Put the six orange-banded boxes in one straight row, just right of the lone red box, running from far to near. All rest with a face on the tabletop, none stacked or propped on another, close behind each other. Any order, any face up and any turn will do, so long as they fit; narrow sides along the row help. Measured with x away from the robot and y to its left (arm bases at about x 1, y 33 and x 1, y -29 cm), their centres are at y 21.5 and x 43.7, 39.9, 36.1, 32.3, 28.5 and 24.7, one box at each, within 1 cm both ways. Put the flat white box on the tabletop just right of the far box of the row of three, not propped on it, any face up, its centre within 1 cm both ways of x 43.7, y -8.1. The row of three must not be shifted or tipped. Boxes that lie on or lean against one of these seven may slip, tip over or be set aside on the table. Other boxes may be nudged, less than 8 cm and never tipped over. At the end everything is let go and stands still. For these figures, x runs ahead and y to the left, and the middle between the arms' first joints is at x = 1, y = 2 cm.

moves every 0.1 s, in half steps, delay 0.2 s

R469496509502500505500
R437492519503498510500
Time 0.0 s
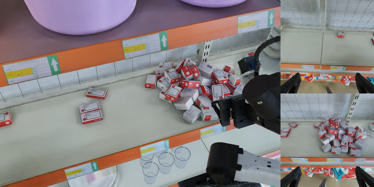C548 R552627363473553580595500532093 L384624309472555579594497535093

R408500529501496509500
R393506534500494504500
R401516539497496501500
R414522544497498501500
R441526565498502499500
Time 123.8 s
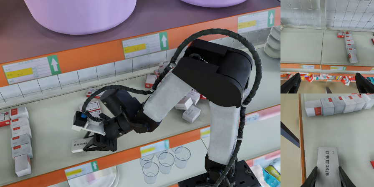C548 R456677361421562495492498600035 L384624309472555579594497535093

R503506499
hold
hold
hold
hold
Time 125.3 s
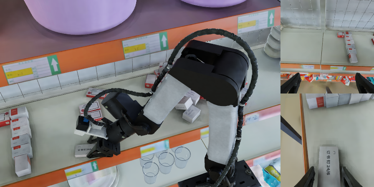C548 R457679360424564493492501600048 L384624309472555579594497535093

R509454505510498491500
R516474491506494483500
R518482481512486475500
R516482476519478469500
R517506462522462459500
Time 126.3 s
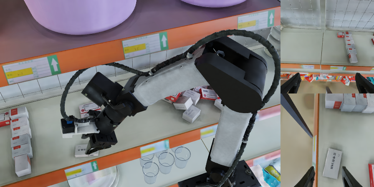C548 R458670354446583488462490592048 L384624309472555579594497535093

R531514465529442458505
R536516469527440457500
R538520474527440457510
R538518480527440459508
R535516488528440460513
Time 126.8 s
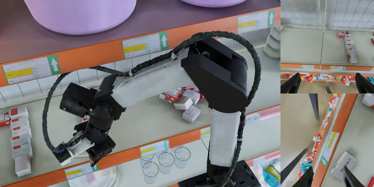C548 R460672346470595487431488571056 L384624309472555579594497535093

R533514498530438462509
R526510510533436464514
R521506519534434466510
R511500528539436472515
R504496534539436476510
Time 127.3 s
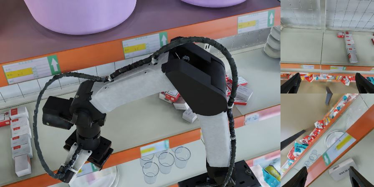C548 R461673345490599497409492540077 L384624309472555579594497535093

R492492538540442485508
R480492541540446492500
R481494550535456492500
R480496559533464493500
R487510544525470490500
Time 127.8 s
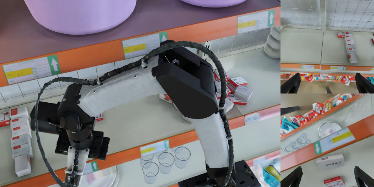C548 R457672352492598516401491507089 L384624309472555579594497535093

R498522527520474488500
R510528519512482485500
R520530514506490483500
R524526509504494484500
R524520509504496484500
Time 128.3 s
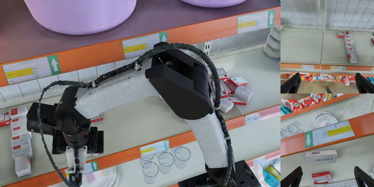C548 R454674356491597523401492493089 L384624309472555579594497535093

R524516509503496486500
R522514509502498488500
R522514509502498488500
R522514509502498488500
R521512506502498488500
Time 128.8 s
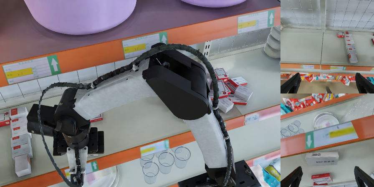C548 R455675356492597523401494492089 L384624309472555579594497535093

R518510503502498490500
R513504501502500494500
R508500501
hold
hold
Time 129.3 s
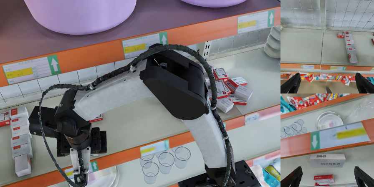C548 R458677357497597525400499491089 L384624309472555579594497535093

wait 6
R496498499
hold
R495506502497500501500
R492516505493502502500
R491526507491502501500
R489534511491502501500
R491536507491502501500
R492532503491500501500
R494524500494498500500
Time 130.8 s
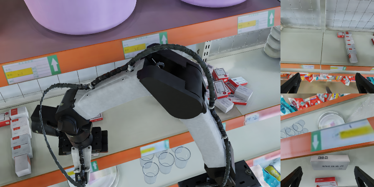C548 R458680359498597523400500494089 L384624309472555579594497535093

R494520498
R495516496
R495514496
R495514496
R495514496
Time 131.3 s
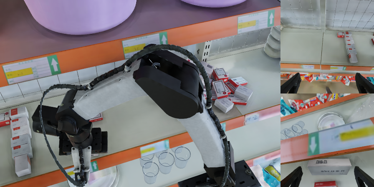C548 R458681359498598522400499494089 L384624309472555579594497535093

R497510497
R496506499
hold
hold
hold
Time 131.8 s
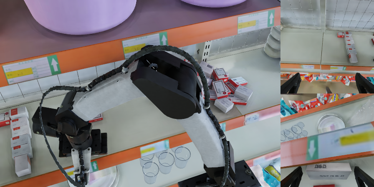C548 R457683359498598520400500493089 L384624309472555579594497535093

hold
hold
R500498500500500500467
R500498500500500500467
R500498500500500500482
R500498500500500500491
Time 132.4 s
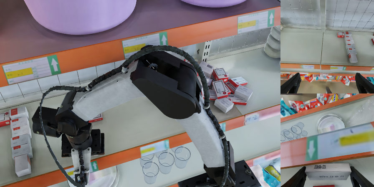C548 R457683359498598520400500493067 L384624309472555579594497535093

R500498500500500500491
R500498500500500500491
R488456498507502509490
R476414495514504518490
R474408496516514525490
R470410499515522534490
R475426510511538543490
R476444523509552549490
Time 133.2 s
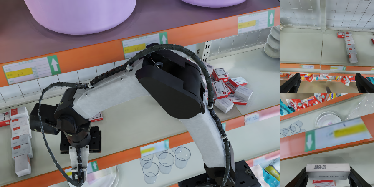C548 R455675359492597524400493496067 L384624309472555579594497535093

R481454527504562555490
R478454530502568561490
R477452527494568566490
R472450528489568568490
R469450531483568571490
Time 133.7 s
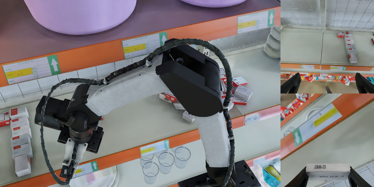C548 R454671361478593530409470527067 L384624309472555579594497535093

R467450530482566570490
R468448528480564574490
R468446528480562574490
R467440526479560578490
R462434526477560581490
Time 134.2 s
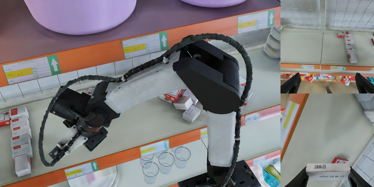C548 R453669366462586534439449561067 L384624309472555579594497535093

R464430527478558584490
R465426529480558585490
R464424531481556589490
R464420533480556591490
R462438526481554589490
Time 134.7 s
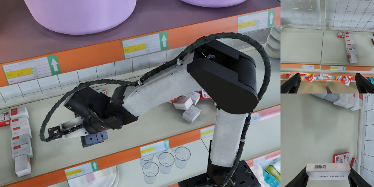C548 R452666370445574539483444581067 L384624309472555579594497535093

R460452521480550586490
R460446521482548592490
R461440524485548595490
R459430523487544600490
R458420520490542603490
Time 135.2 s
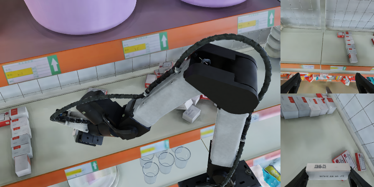C548 R450666374434556549527457586067 L384624309472555579594497535093

R452412524493536609490
R449406527496532610490
R450414547501526603490
R455422562505522594490
R447424572506508584490
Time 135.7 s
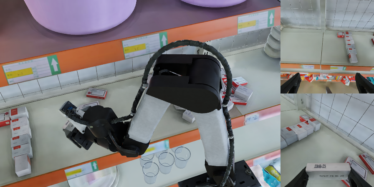C548 R443667378426528561558479579067 L384624309472555579594497535093

R443426577508496574490
R452430580507480560490
R459436579505468547490
R490444582502460533490
R513454584499458525490
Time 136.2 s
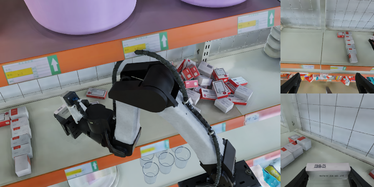C548 R435667396422507562562496579067 L384624309472555579594497535093

R539438564502460522490
R554420544508462524490
R560428521509464521490
R569430509510464519490
R573434500515466517490
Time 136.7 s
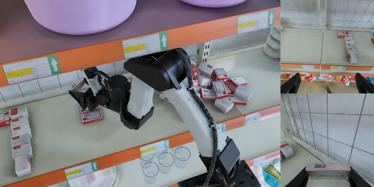C548 R446666416413504549550502587067 L384624309472555579594497535093

R578438498518468514490
R579448490518472509490
R577456483519472505490
R560492472514476497490
R543528467509480488490
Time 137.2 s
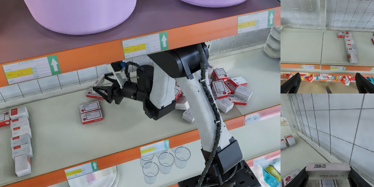C548 R464667420407506537538505592067 L384624309472555579594497535093

R522526472508486490490
R506520479505490493490
R501506487505494498490
R500498489504496500490
R499490491506498502490
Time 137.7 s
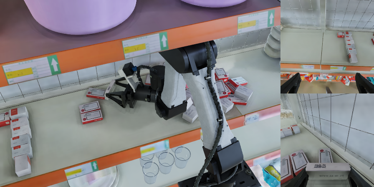C548 R470673417406512531532503595067 L384624309472555579594497535093

R498488493506498502490
R500488494507500503490
R498486495507498503490
R498486495507500503490
R498484499507500505490
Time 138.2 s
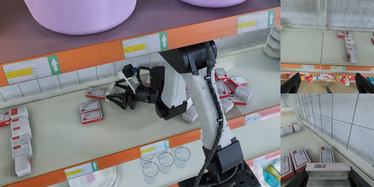C548 R471674416406513530531503595067 L384624309472555579594497535093

R500486500505500504490
R499488502
R499492502
R500496500
hold
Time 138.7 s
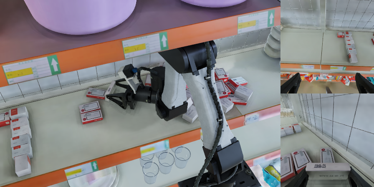C548 R471672416405511531531500595067 L384624309472555579594497535093

hold
R496506499498498495490
R493516497497498492490
R490522498495498490490
R489522502498498489490
R484516502500498489490
R481510505501498492490
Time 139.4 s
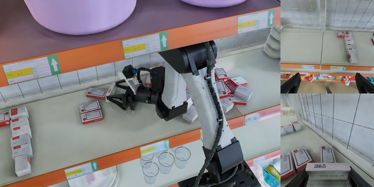C548 R471675416406515530531502595067 L384624309472555579594497535093

R485506505500498494490
R489500506
R492500505
R492498505
R492498505
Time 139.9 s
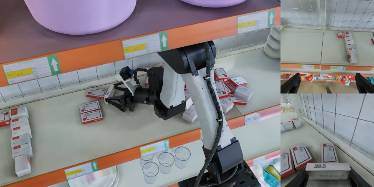C548 R470676415406517529529502596067 L384624309472555579594497535093

R492498505
R494498504
R497498503
hold
hold
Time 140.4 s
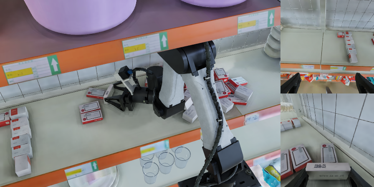C548 R469677416406518529529501596067 L384624309472555579594497535093

hold
hold
R500498500502500501528
R500498500502500501528
R500498500502500501518
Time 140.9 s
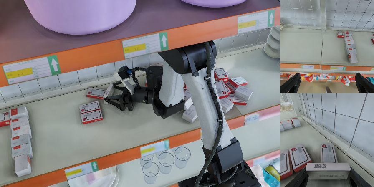C548 R469677416406519529529501596075 L384624309472555579594497535093

hold
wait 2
R508476501505500510500
R519456501508500518500
R524456499505500521500
R526464493499502519500
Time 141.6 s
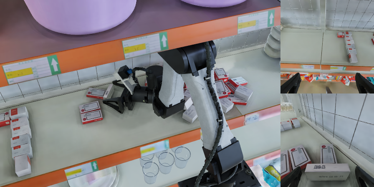C548 R468674416406515529529499596093 L384624309472555579594497535093

R507458503499506519500
R488450510498510521500
R465450525497518520500
R447452537497522520500
R439450547499530519500
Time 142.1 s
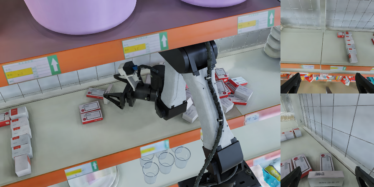C548 R468667417406505533533500594093 L384624309472555579594497535093

R445452554502536516500
R449464549504542512500
R449474545505544508500
R441488514503536503500
R438504489500528500500
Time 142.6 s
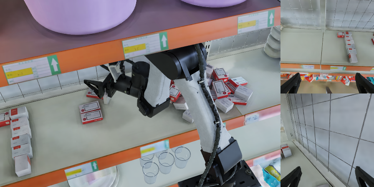C548 R453655423412492547547497588093 L384624309472555579594497535093

R443516463495520496500
R450518451496516494500
R464528448491518495500
R475534443490522494500
R491540428482528495500
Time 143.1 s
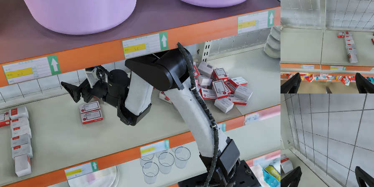C548 R438653413416490553553497584093 L384624309472555579594497535093

R503540415477532500500
R513540417474530494500
R520532426475530493500
R543524444472532485500
R562526449468536477500
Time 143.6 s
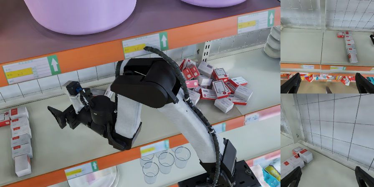C548 R434660391421500561561501579093 L384624309472555579594497535093

R583528457464538471500
R592530462465542469500
R599536482467544470500
R605544500467546470500
R598544508472542472500
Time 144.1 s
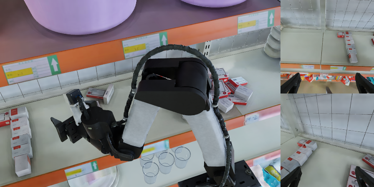C548 R444657379433519572574507567093 L384624309472555579594497535093

R586538505475536475500
R566550495481524471500
R553558490484516468500
R537548493489510474500
R523528496493508484500
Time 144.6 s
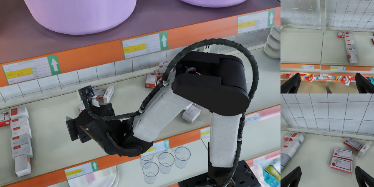C548 R456660379449537578584504553093 L384624309472555579594497535093

R513508501496508494500
R507500503498506499500
R505496504499506502500
R504498506499506502500
R504498506500506500500
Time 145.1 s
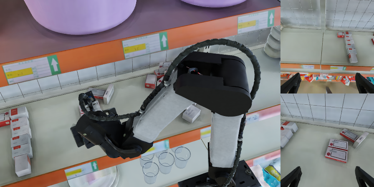C548 R458664378452542577585500553093 L384624309472555579594497535093

R504498506
R503498503
hold
hold
hold
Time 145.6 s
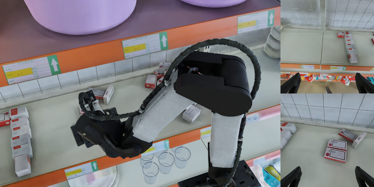C548 R458663378454542578586500551093 L384624309472555579594497535093

hold
hold
hold
hold
hold
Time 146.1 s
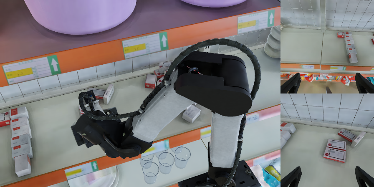C548 R459663378454542578586500550093 L384624309472555579594497535093

hold
hold
hold
hold
hold
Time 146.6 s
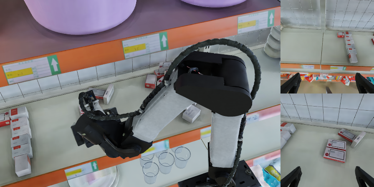C548 R459663378454542578586500550093 L384624309472555579594497535093

hold
hold
hold
hold
hold
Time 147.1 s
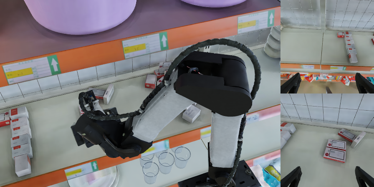C548 R459663378454542578586500550093 L384624309472555579594497535093

done
